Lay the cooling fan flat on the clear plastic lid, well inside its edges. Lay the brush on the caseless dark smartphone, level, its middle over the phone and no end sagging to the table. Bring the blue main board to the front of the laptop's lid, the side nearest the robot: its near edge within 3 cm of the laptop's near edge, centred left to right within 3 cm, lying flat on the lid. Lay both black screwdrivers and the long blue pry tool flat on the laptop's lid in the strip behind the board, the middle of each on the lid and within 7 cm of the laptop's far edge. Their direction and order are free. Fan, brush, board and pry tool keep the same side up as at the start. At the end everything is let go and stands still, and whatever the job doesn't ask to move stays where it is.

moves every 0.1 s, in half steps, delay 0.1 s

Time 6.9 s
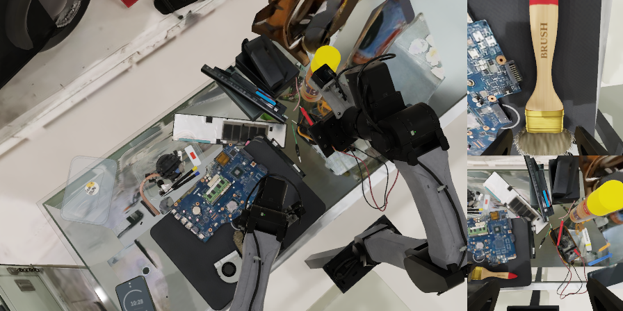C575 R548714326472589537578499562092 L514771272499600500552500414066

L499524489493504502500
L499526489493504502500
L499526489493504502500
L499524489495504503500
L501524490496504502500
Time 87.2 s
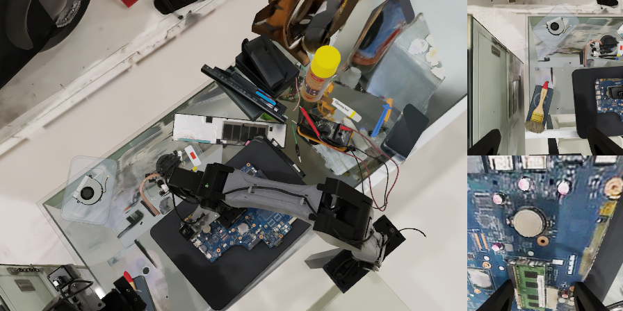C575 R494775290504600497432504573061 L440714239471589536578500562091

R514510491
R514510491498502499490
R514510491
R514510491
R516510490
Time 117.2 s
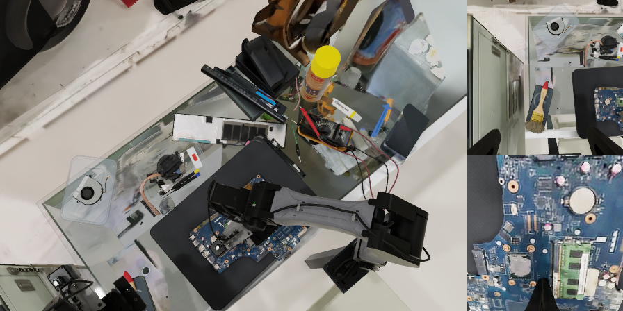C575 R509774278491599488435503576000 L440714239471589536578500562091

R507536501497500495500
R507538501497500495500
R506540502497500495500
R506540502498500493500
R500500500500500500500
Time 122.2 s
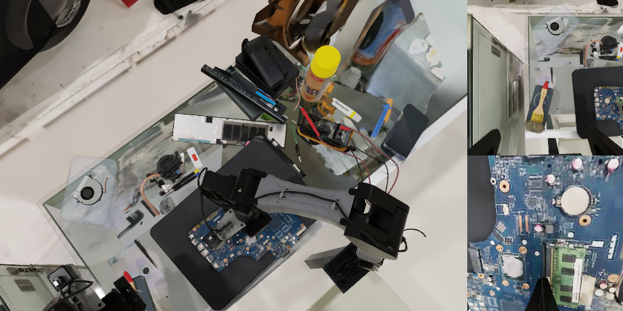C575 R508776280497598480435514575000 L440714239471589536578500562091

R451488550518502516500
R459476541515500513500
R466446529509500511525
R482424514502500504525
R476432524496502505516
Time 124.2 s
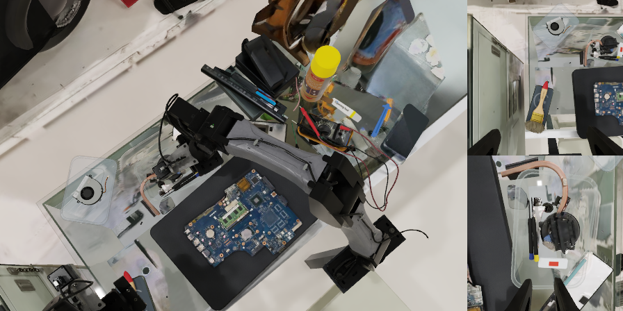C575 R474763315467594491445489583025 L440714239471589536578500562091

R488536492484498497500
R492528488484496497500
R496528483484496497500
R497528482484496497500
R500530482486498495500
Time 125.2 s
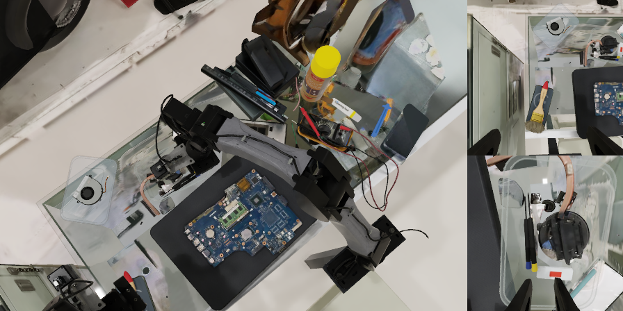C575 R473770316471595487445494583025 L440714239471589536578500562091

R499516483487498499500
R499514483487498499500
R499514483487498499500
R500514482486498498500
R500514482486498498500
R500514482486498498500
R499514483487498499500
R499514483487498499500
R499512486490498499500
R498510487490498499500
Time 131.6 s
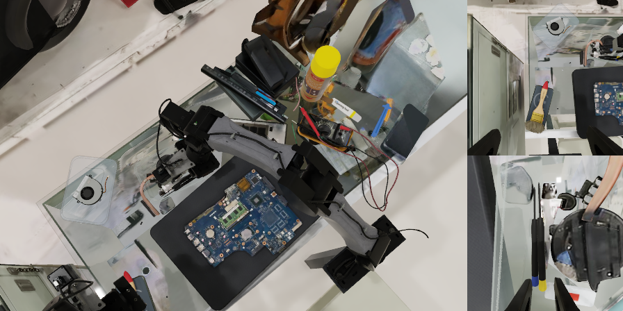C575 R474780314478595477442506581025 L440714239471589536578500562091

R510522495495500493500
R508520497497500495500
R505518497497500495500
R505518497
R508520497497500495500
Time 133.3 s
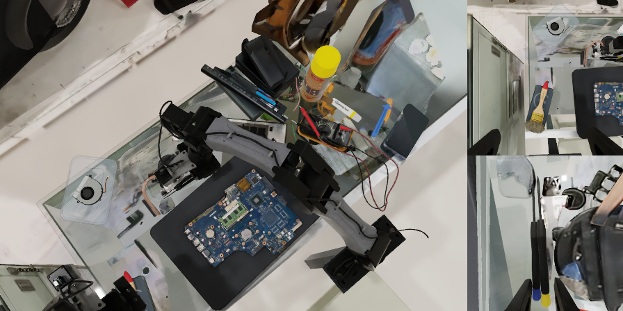C575 R475785313481595474443511581023 L440714239471589536578500562091

R500504500500500500486
R500504500500500500488
R500504500500500500490
R500504500501500498490
R500504500501500498495
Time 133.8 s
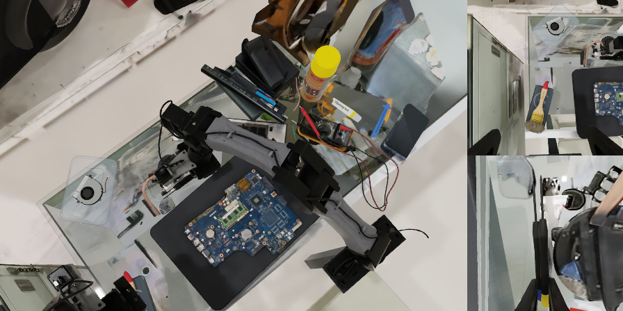C575 R475785313481594474443511581012 L440714239471589536578500562091

R502504501501500498491
R502504501501500498495
R502504501501500498495
R502504501501500498495
R502504501
R502504501
R502504501
hold
R502504501
R502504501
R502504501
hold
R503494500
R504486498
R504474495
R505462494
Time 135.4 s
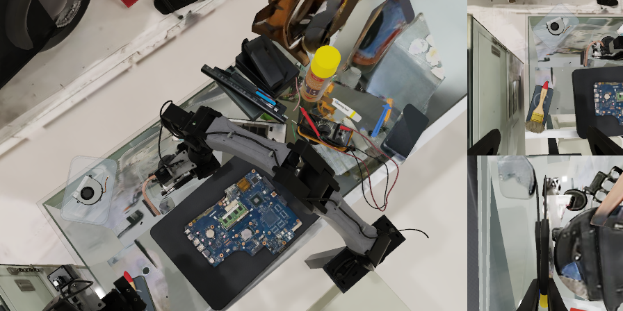C575 R475785313481594473443511581010 L440714239471589536578500562091

R507448495
R505434497
R499422502
R496416502505500504491
R499428502506500505491
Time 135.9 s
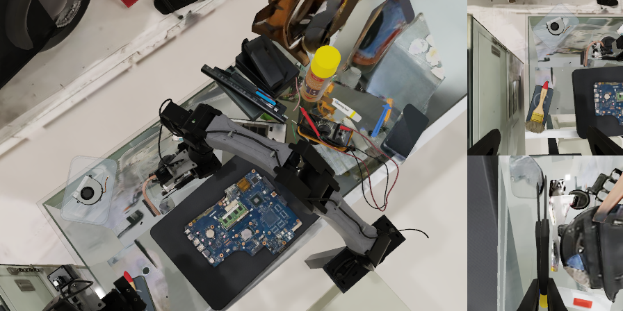C575 R476781312483594472443514581010 L440714239471589536578500562091

R500444500505500504491
R504456498
R500456500505500504491
R497456500506500505492
R496456502506500505492
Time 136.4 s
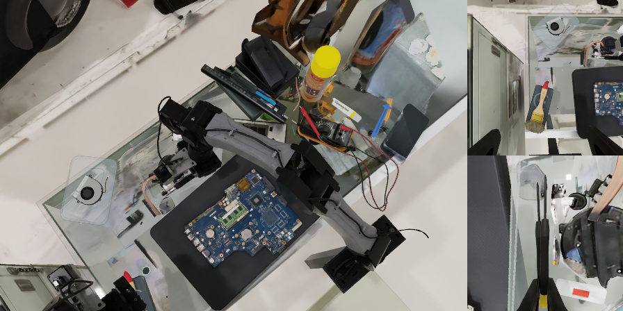C575 R477778312484594471443515581010 L440714239471589536578500562091

R495456503508500507492
R495456506508500507492
R495456506508500507492
R495456506508500507492
R495456506508500507492
R495458506508500507492
R495456506508500507492
R493460505508500507492
R496462505508500507492
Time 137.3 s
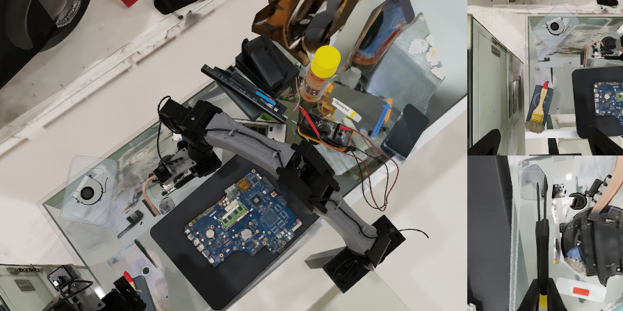C575 R477778312484594471443515581009 L440714239471589536578500562091

R496462505508500507492
R496462505508500507492
R496462505508500507492
R496462505508500507492
R495462503506500508492
R495464503505500507492
R496472502503500505494
R497482500503500503495
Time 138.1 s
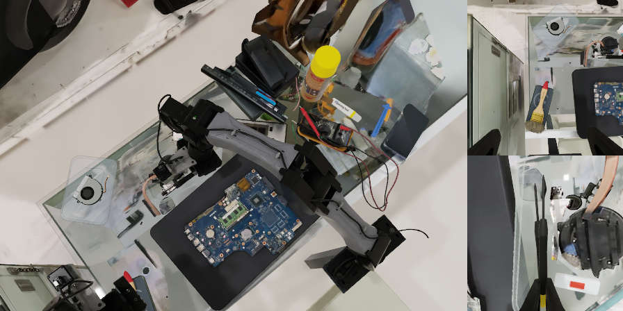C575 R477775313483595473443513581007 L440714239471589536578500562091

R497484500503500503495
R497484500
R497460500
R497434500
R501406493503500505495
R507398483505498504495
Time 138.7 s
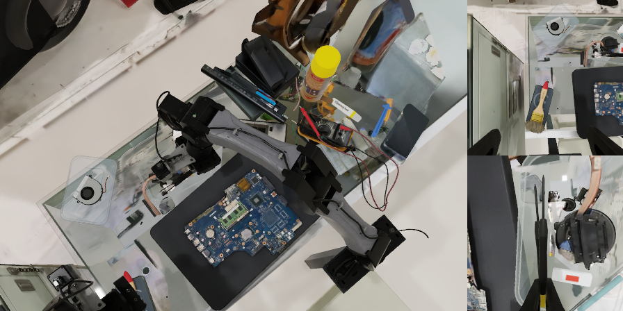C575 R475768314480595475443509581007 L440714239471589536578500562091

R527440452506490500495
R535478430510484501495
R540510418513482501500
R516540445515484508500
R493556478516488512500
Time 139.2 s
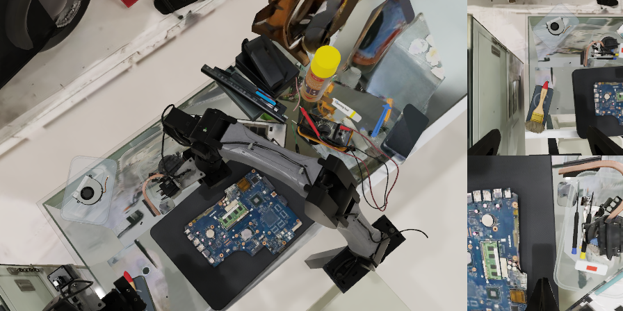C575 R483761302485596475437510577000 L440714239471589536578500562091

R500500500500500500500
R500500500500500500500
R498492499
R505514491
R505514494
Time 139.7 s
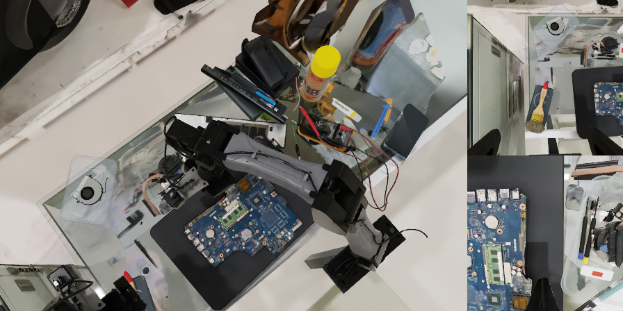C575 R484763299484596477435507576000 L440714239471589536578500562091

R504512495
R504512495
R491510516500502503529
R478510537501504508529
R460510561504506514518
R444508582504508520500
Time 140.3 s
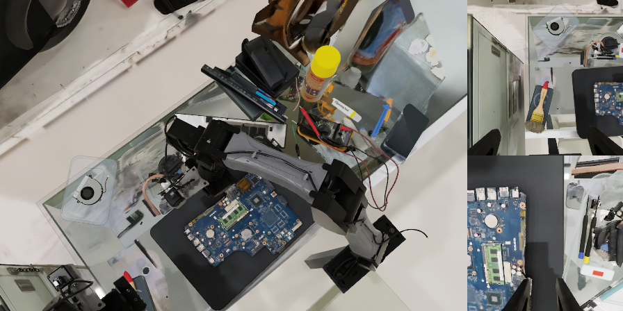C575 R484762301483596478436506576029 L440714239471589536578500562091

R449514564504504517500
R455536551498502511500
R457550540496500507500
R462566531492500503500
R473572522491500498500
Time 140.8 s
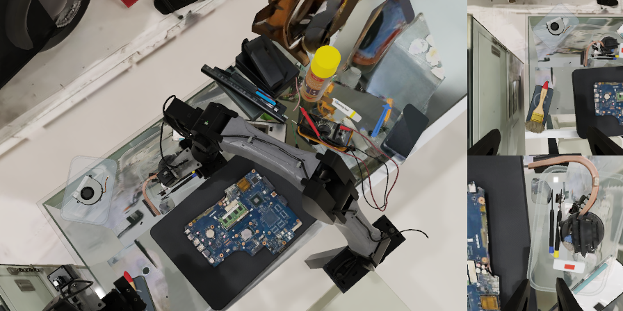C575 R478765312477595481438501579029 L440714239471589536578500562091

R481556513491500498500
R481550507493500499500
R482546505493500499500
R483542504493500502500
R483544504493500499500
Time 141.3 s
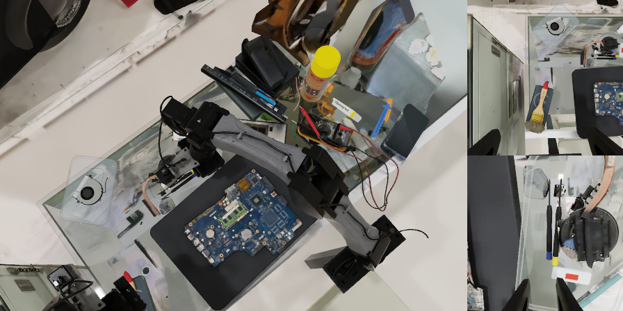C575 R477773313482596478439506579029 L440714239471589536578500562091

R486542504493500499500
R487546502493500499500
R487538502493500499500
R487538502494500500500
R487540502493500499500
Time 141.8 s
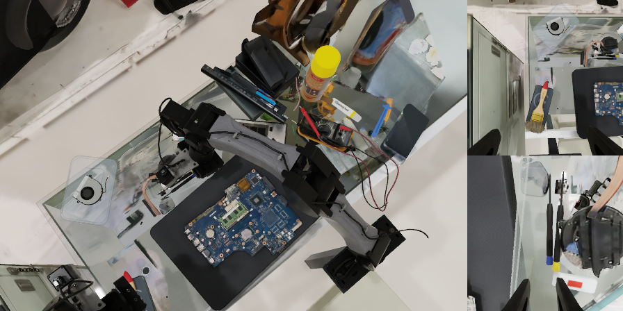C575 R477776313483596477439509579029 L440714239471589536578500562091

R489542501493500499500
R489542501493500499500
R487534502493500502500
R487530502495500503500
R487528502495500503500
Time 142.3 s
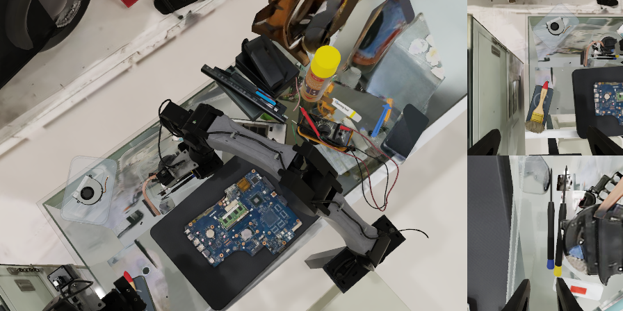C575 R478778313485596476439510579029 L440714239471589536578500562091

R487528502
R490528502493500502500
R490528502493500502500
R490528502
R490528502
R490528502
R490522502
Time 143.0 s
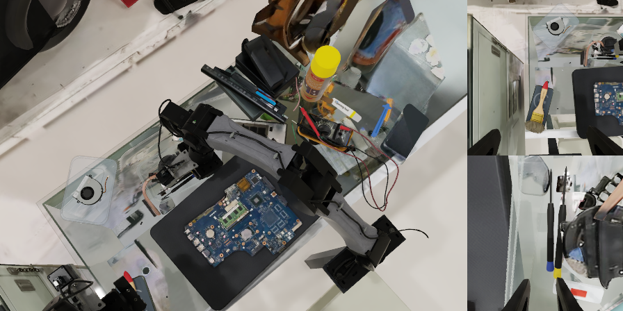C575 R477781313485595474439512579029 L440714239471589536578500562091

R489510504
R492498503
R495496503
hold
hold
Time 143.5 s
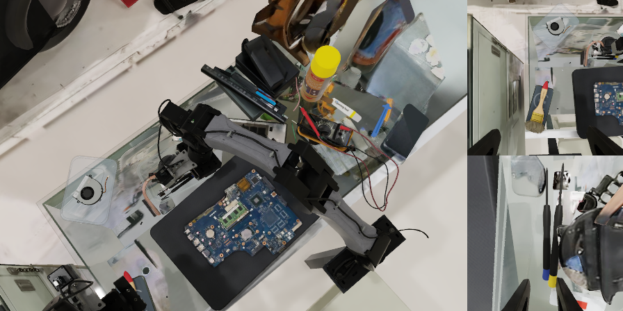C575 R476782313484595473439512578029 L440714239471589536578500562091

hold
R497500503
R498498506
R495498509502500501500
R498500509
R500502506501502498500
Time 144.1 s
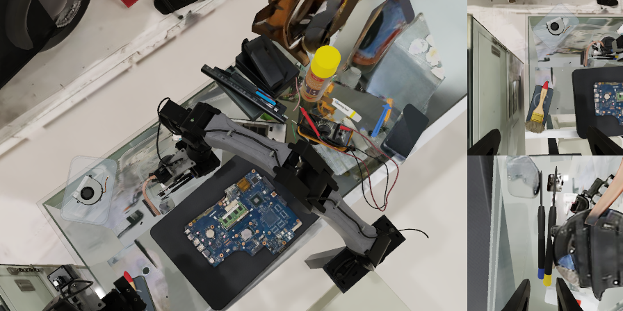C575 R475781314482595474439510579029 L440714239471589536578500562091

R500504506
R502504504
R503504503
R506508500
R507512498
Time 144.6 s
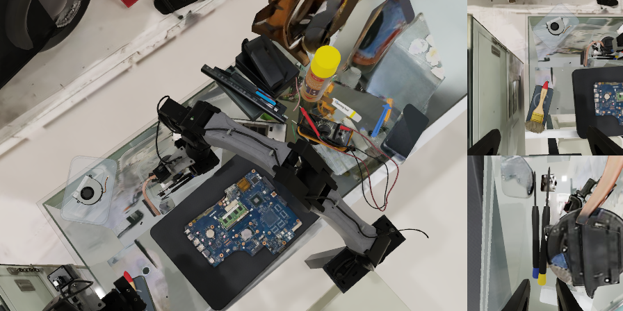C575 R474781315482595474439510579029 L440714239471589536578500562091

R507518498498502496500
R508522497498502493500
R511526496497502492500
R512530495497500492500
R512528495497500492500
R511526494497500492500
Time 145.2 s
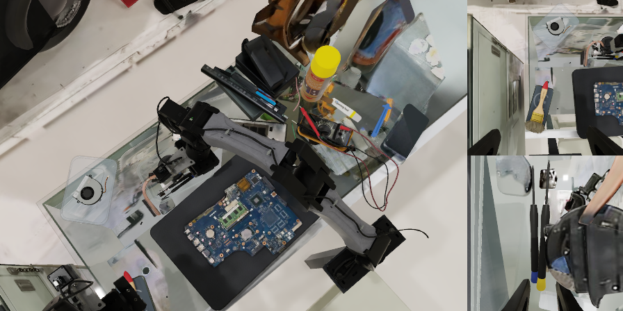C575 R475784315483595473439511579029 L440714239471589536578500562091

R512526495497502492500
R512526495497502492500
R514532493495500490500
R514536493495500490500
R500500500500500500500
hold
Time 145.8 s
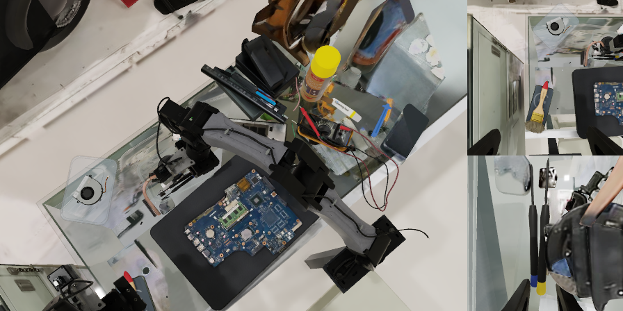C575 R475785315483595473440512579029 L440714239471589536578500562091

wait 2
R500502500500500500495
R500502500500500500495
R501502498500500500489
R501502498500500500489
R501502498498500499490
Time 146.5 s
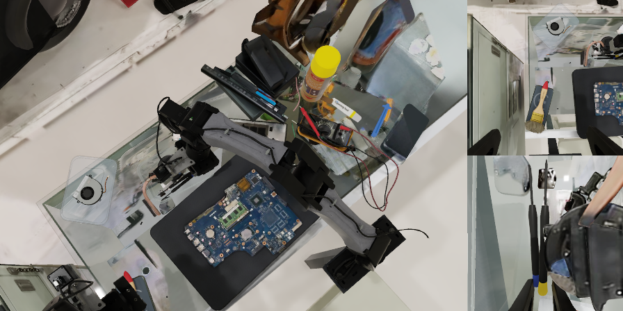C575 R474785315483595473440512579015 L440714239471589536578500562091

R501502498498500499492
R504502498498500499493
R504504498500500497495
R507506498500500497495
R507506498500500497495
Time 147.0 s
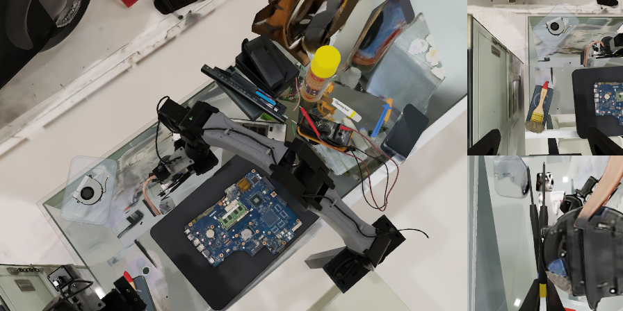C575 R474784315482594473439511579007 L440714239471589536578500562091

R507506498500500497495
R507506498500500497505
R507506498
R507506498
R507506498
R507506498
R507506498
R507506498
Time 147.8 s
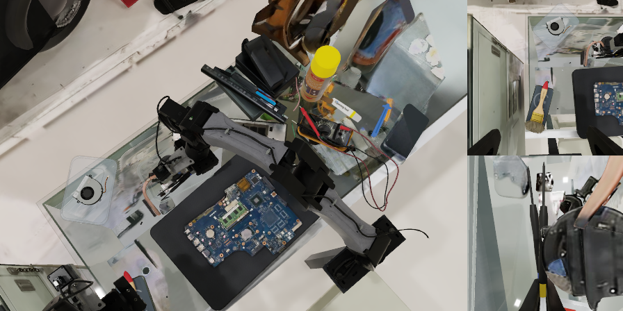C575 R474784315481594472440511579007 L440714239471589536578500562091

R507506498
R507506498
R507506498
R507496498
R508488497
R512484492
R515482486
R517480483
R519476482
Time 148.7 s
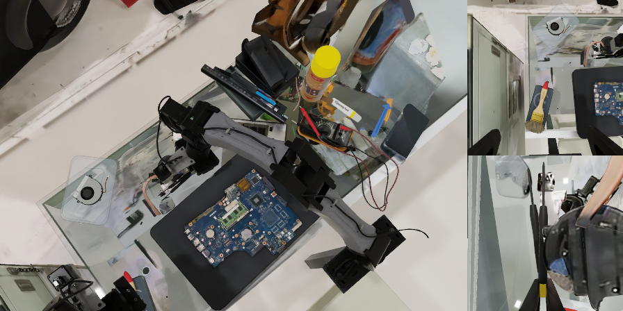C575 R475784315481594472440512579007 L440714239471589536578500562091

R516476488
R515470489
R513464488
R511464491
R508464491
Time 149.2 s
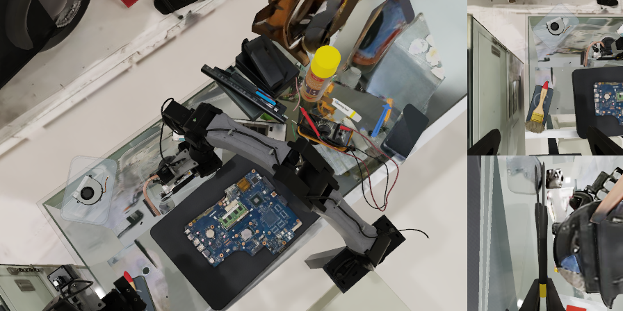C575 R477784313482594471440513579007 L440714239471589536578500562091

R505464494
R505464494
R505464494
R505464494
R505464494
R504466493
R501472493
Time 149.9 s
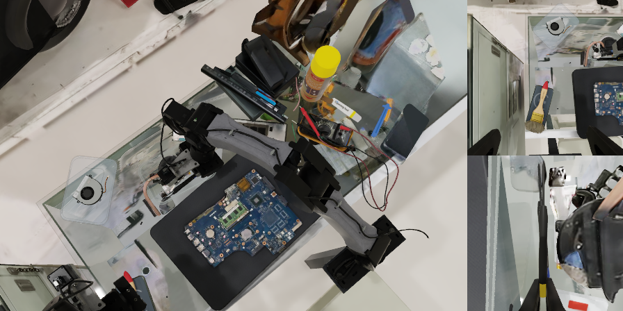C575 R477782313483594472440513579007 L440714239471589536578500562091

R498482496
R500494497
R498496499
R498496499
R498496499
R498496499
R498496499
R498496499
R498496499
R498496499
R498496499
R498496499
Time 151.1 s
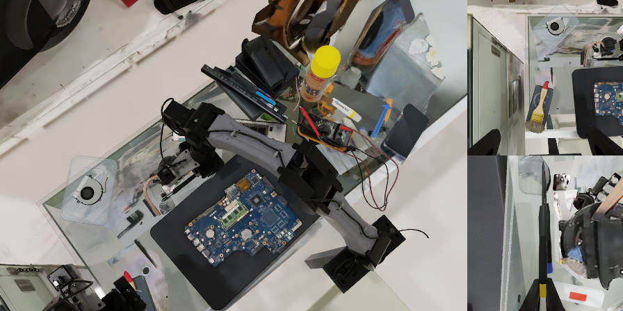C575 R478780313483595473439512579007 L440714239471589536578500562091

R498496499
R498496499
R498496499
hold
hold
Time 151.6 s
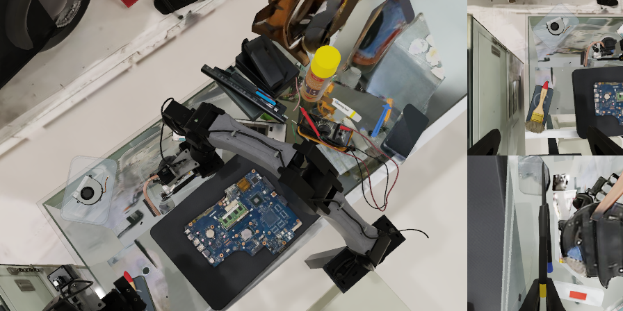C575 R478779313483595473440512579007 L440714239471589536578500562091

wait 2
R497478500
R497454500
R495426503
R493410505
R494426473503498500500
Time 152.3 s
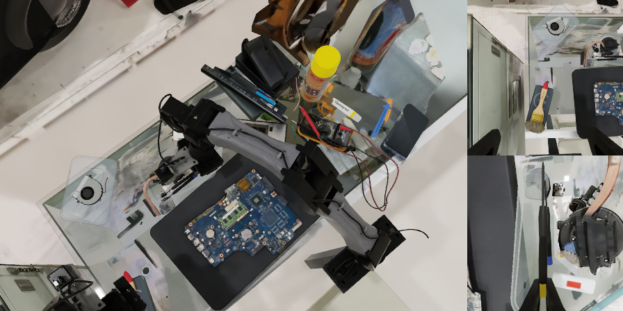C575 R477772313482595474440511579007 L440714239471589536578500562091

R496450441503494497500
R499474438502494494500
R494498431505494497500
R493518438510496498500
R488530441513496501500
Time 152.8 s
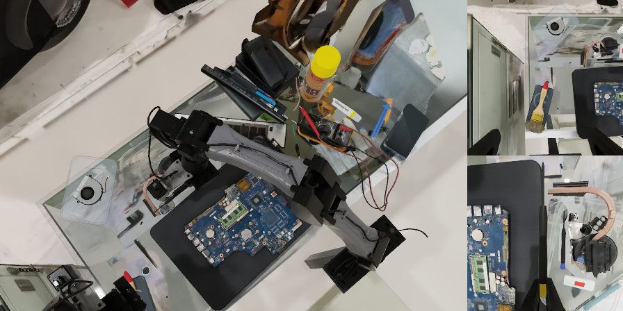C575 R476763301484595474436510576007 L440714239471589536578500562091

R471538454516496509500
R465542470515498513500
R467544487515500513500
R465534501512502513500
R467530511512502513500
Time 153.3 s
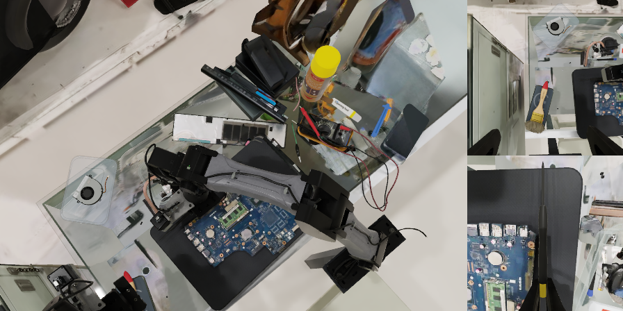C575 R476770288487596477432509573007 L440714239471589536578500562091

R471526515509504514500
R476526516508502509500
R476524516508502509500
R476518516508502509500
R480522514506502508500
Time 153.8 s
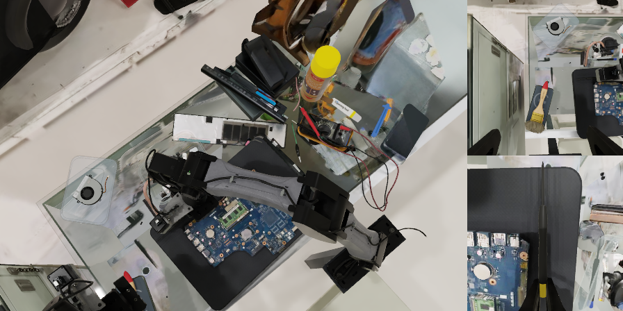C575 R475774288485597479433505574007 L440714239471589536578500562091

R482526511505502507500
R482526511505500507500
R482524511505500507500
R481520513505500507500
R484516512505500504500
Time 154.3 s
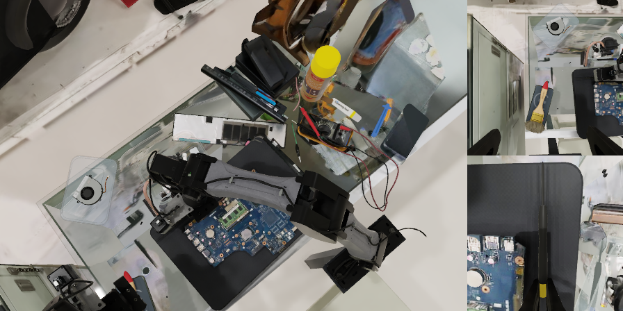C575 R474776288484597479433504574007 L440714239471589536578500562091

R485516511505500504500
R485516511
R485516511
R485516511505500504500
R485516511
R485516511
R485516511
R485516511
R486514509
R492514506
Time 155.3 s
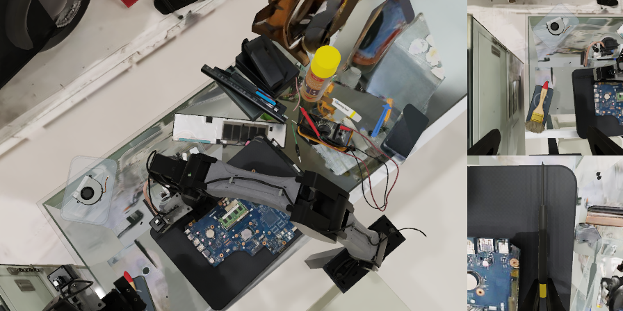C575 R473776289482596481433502574007 L440714239471589536578500562091

R496516505
R499516504
R500516503
R502516501
R502516501
R502516501
R502516501
R502516501
R502516501
R502516501
R502516501
R502516501
R502516501
R502520501500500497490
R502526501
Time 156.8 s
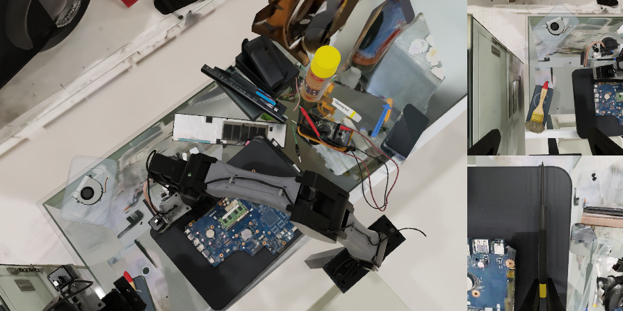C575 R473776290481596482433501574007 L440714239471589536578500562091

R503530500
R503532500
R503528500
R502524501
R502524501498500496514
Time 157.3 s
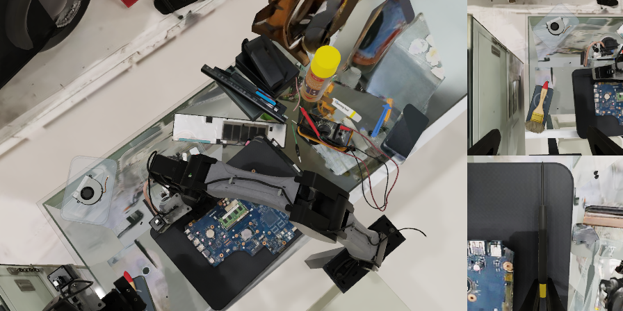C575 R473778290481596482433501574007 L440714239471589536578500562091

R502524501498500496510
R502524501498500496507
R503520500
R503518500
R504518498
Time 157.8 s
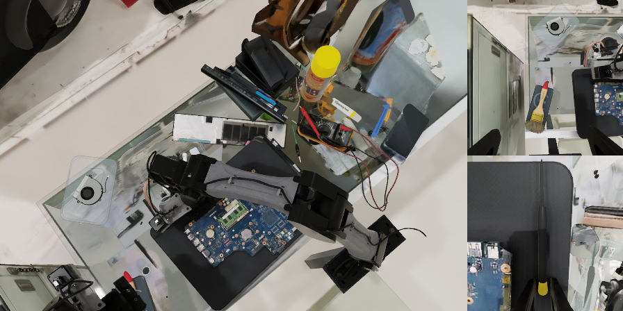C575 R472778290481596482433500574017 L440714239471589536578500562091

R504518498
R503518500
R503518500
R504492498
R504464498
R502432504
R502400507
R508410534499500502506
R521436555499500502506
R531460570497500500500
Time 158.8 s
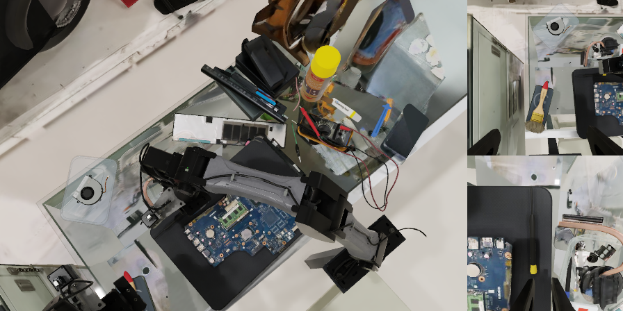C575 R470766294477596484433497574022 L440714239471589536578500562091

R528474580496500502500
R517482581496496505500
R512490574495494506500
R513518552492492501500
R513536527488492495500
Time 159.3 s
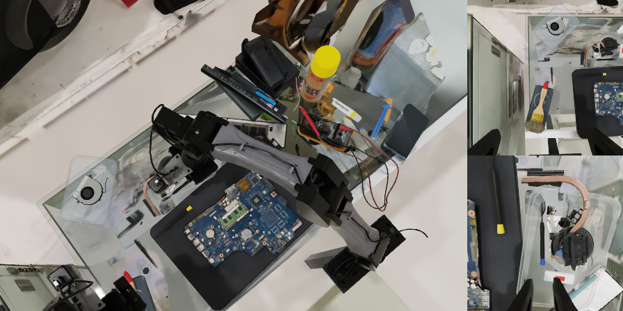C575 R473765311475596486436495576022 L440714239471589536578500562091

R509530505487492494500
R505528494487494494500
R504520490487496497500
R502516489487496497500
R502514489490498496500
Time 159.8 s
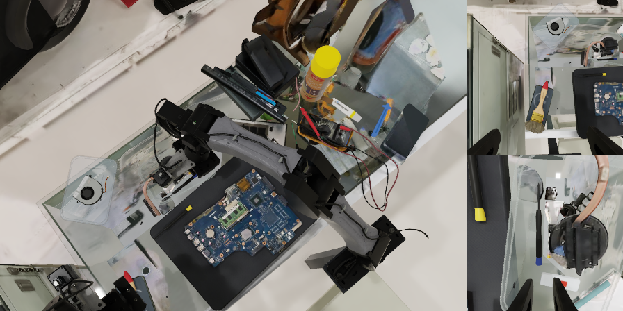C575 R475774314481596481434501575022 L440714239471589536578500562091

R504514490490498496500
R502508491491498498500
R502506491491498498500
R502510491490498496500
R502508491490498496500
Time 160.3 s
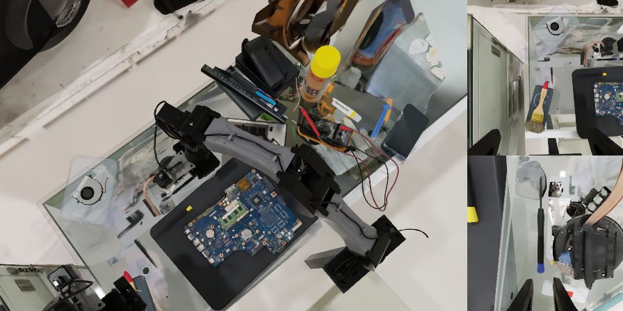C575 R475778313484597479434505575022 L440714239471589536578500562091

R501506493491498498500
R502498491490498499500
R502492491492498501500
R502488491492498501500
R501488493493498502500
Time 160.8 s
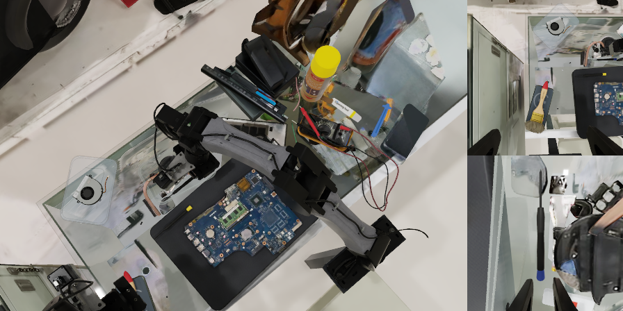C575 R475782313486597478434508575022 L440714239471589536578500562091

R501488493493498502500
R501488493493498502500
R501488493493498502500
R502488491493498502500
R501488493494498500500
R502490494
R503492497
R504494495
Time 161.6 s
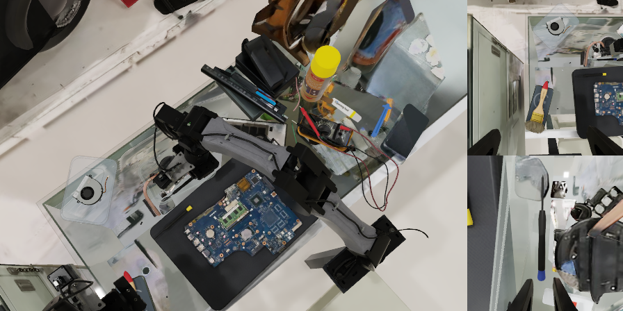C575 R475781313485596477434508574022 L440714239471589536578500562091

R504496495
R504496495
R503494497
R503494497
R503494497
R503496497
R504498495
R503498497
R504498498
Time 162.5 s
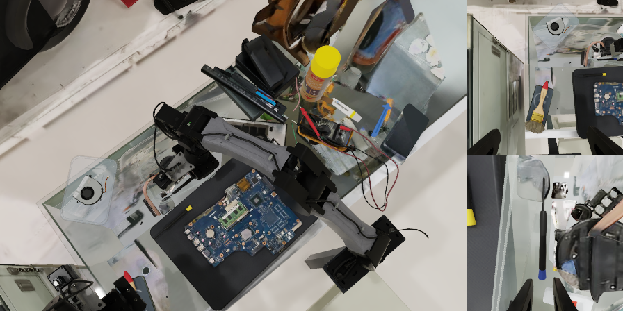C575 R475780313485596476434508574022 L440714239471589536578500562091

R504498498
R504498498
R504498498
R504498498
R504498498
R504504498496500499500
R506510500495502496500
R506512500
R504514501
R504514501497502497500
R506516500495502496500
